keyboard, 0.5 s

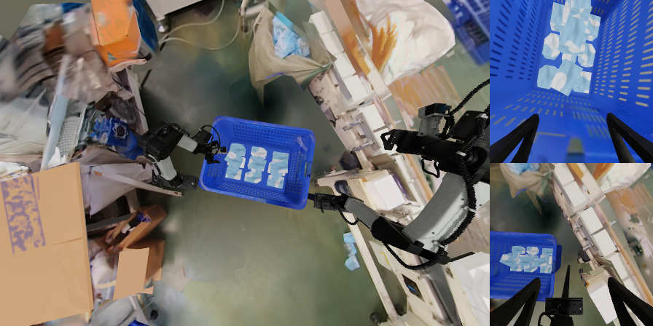R 498 569 152, 7 87 49, 99 -1 -13, 94. L -234 999 172, 46 88 -12, -1 -13 -99, 94. Camera 1753, -6 99 12, 100 7 0

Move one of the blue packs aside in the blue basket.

L> d50 f107 s25 k2 e20 l1
